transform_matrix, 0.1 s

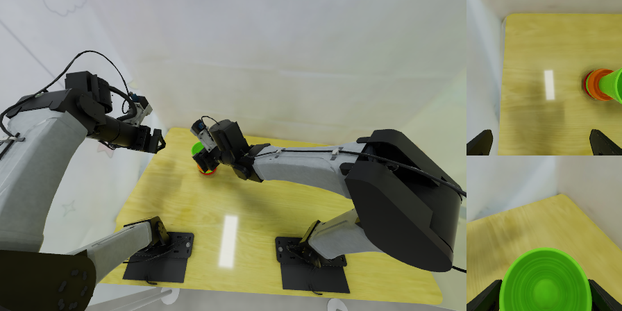R 281 117 132, 49 70 -52, 82 -58 0, 80. L 257 272 198, 46 -7 -88, -15 -99 0, 92. Camera -45 -15 575, 57 5 -82, 5 -100 -3
right matrix: 0.298 0.817 0.494 0.281 0.426 -0.577 0.697 0.117 0.854 0.003 -0.520 0.132; gripper: 0.080
left matrix: 0.875 -0.146 0.461 0.257 -0.130 -0.989 -0.067 0.272 0.466 -0.001 -0.885 0.198; gripper: 0.092

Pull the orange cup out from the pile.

right matrix: 0.294 0.818 0.495 0.283 0.424 -0.576 0.699 0.109 0.857 0.004 -0.516 0.150; gripper: 0.076
left matrix: 0.847 -0.233 0.477 0.254 -0.203 -0.972 -0.116 0.245 0.491 0.001 -0.871 0.171
